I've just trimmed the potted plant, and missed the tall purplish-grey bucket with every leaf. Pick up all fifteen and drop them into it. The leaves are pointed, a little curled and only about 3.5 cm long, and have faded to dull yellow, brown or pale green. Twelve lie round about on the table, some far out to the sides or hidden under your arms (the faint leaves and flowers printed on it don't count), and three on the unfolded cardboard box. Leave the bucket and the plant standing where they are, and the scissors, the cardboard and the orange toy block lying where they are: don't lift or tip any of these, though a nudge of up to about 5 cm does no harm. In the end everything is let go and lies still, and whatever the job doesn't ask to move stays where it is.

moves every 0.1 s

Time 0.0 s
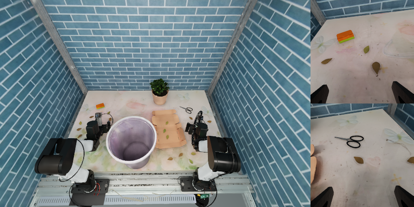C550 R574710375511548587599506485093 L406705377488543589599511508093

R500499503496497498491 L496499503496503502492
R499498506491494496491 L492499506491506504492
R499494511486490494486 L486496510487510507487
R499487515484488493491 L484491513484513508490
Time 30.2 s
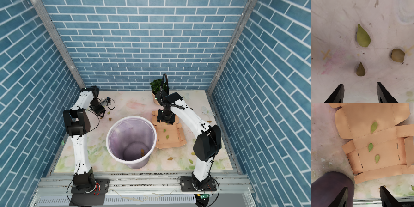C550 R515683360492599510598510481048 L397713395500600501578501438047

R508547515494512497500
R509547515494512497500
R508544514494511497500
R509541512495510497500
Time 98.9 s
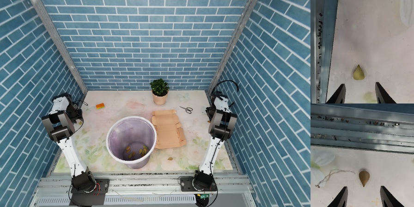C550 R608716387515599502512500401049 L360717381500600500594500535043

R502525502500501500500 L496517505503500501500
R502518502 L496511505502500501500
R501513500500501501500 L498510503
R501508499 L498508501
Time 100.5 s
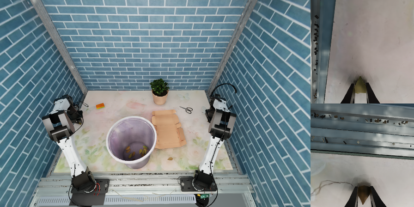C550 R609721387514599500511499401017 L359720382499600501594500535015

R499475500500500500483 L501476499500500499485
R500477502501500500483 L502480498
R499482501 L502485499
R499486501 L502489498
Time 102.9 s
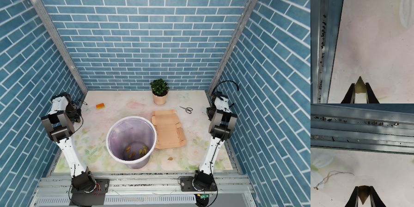C550 R609715387514599501511499401017 L359715381500600501593500536015

hold
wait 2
R495493498500499500490 L503490499501501501490
R490483495501498501490 L507481497502502501490
R476470488503494502490 L519467491504505501490
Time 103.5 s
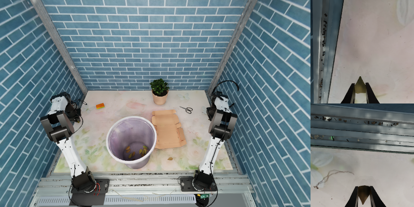C550 R609715387514599501511499401017 L359713381500600501594500535015

R463458480505491503490 L531459486506507501490
R449452475506487504490 L541456480508509500490
R441453475507484504490 L547456483510511500490
R439460474507482505490 L548460484510511500490
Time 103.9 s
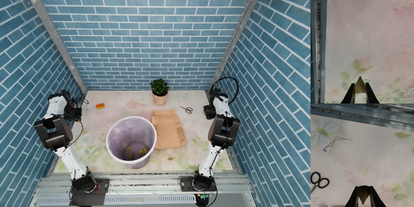C550 R594698379511599511521509403017 L372696372499600509596498527015

R439465471505482506490 L546463484510511500490
R441467471505483506490 L546466484509511500490
R441467471505484506490 L546466483509511499490
R440467470505484506490 L545466483509511499490
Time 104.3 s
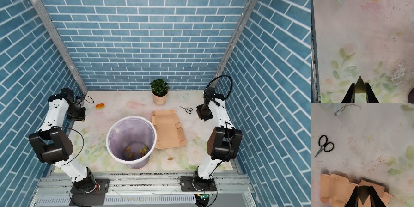C550 R576684371503598521537518409017 L387682365500598521599497515015

R440467469504484505490 L546466480508511498490
R441467469504485505490 L546467479506511498490
R442468468503486505490 L546467479505511497490
R443468468503488505490 L546468478505511497490
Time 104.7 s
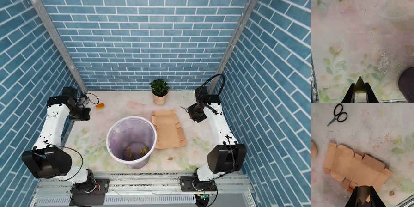C550 R557672362495596528552527419017 L402669358504595532600496501015

R444466469503489505490 L545466478504510496490
R448464473504490505490 L542466481505509496490
R452465476505491505490 L539465484505508496490
R459470478504493505490 L534470487504507496490
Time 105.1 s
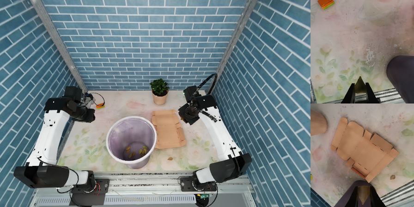C550 R541661354487594532560533427017 L414659351509593537599494489015

R463475481503494504490 L531474488503506496490
R466478483503495503490 L529478490503505497490
R466478484503495503490 L529479490503505497490
R467479484503495502490 L529480490503505497490
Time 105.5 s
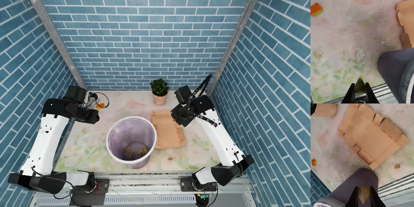C550 R528653347479592533565538434017 L424651346515591539598492480015

R467479485504495502490 L528479491503505497490
R466483487503496501490 L528481492503505497490
R465486488503496501490 L528483492503505497490
R464489489502496500490 L529486491503505497490
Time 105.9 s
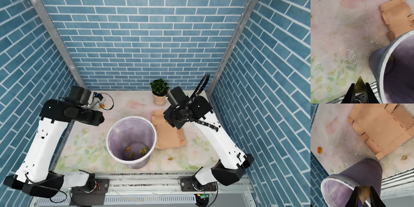C550 R516645340472589535569544443017 L434645340523588540594489469015

R464491489503496500490 L529487491503504497490
R463492489503497500490 L530488492503504497490
R462494489503497500490 L531489493503504497490
R460497489502498500490 L532493493503504497490
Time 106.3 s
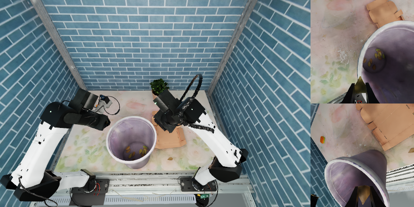C550 R505641334467588534572547449017 L443643334529587540591487461015

R459500489502498500490 L533495493503503496490
R459504489501498499490 L534498494503503496490
R459507489501498498490 L536502496503502496490
R463509491501499498490 L534505499502501497490
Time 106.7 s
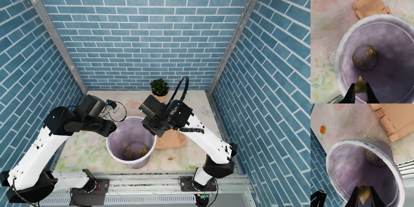C550 R491641327465588531576547454017 L453643326535586537586485452015

R468511493501499498490 L531506502503500497490
R481508499501501498535 L521502509503497498530
R490503503502502500535 L513500513503496498530
R503498506502504501526 L505497520503493498524
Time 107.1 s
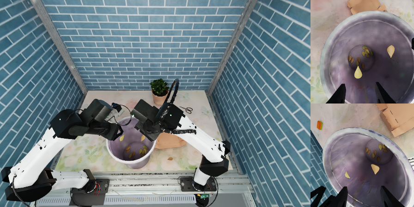C550 R487644324466589530577545454050 L458644324536586536586484451043

R512497506501505502500 L501498523503492498500
R525496505500507503500 L492498531503488498500
R535495504499509504500 L487498537502485498500
R539498503497509504500 L484499540502484498500
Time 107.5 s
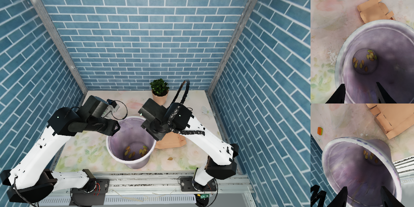C550 R495642325466589531572546448050 L452644331532585541591484462044

R538503502496509504500 L485499539502485499500
R535513500494509502500 L489499537502487499500
R532520499493509501500 L491499536502489499500
R527526499492509500500 L493497534502490498500
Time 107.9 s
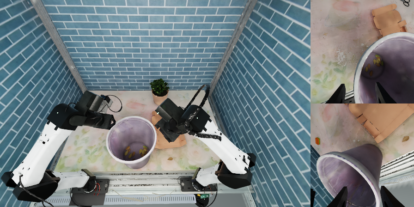C550 R508644324468590530566544439050 L445645337526586544595485475044

R523529500492508500500 L494495532503491498500
R518532501492508500500 L497495530503493498500
R514535501492507500500 L498495528503493498500
R510537501493507500500 L499496527503494498500
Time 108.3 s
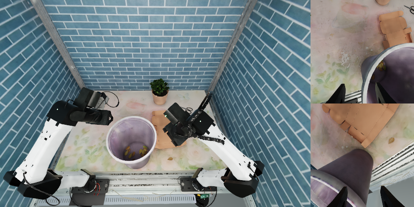C550 R518654323473593524560536429050 L441645342522586546597484483044

R507538501493507500500 L500496526503494498500
R504539501493507500500 L500496524503495498500
R503540501493507500500 L501496524503495499500
R501541501493506500500 L503496521503496499500
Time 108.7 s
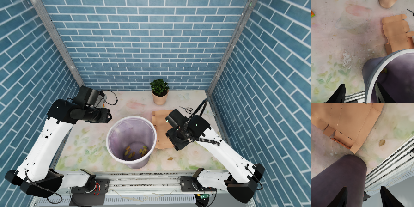C550 R523669321479596516555525421050 L439645344520586547598484488044

R500541500493506500500 L505496520503497499500
R499541500493506500500 L504496518503498499500
R499542500493506499500 L504496518503498499500
R499543499493506499500 L504496518503498499500
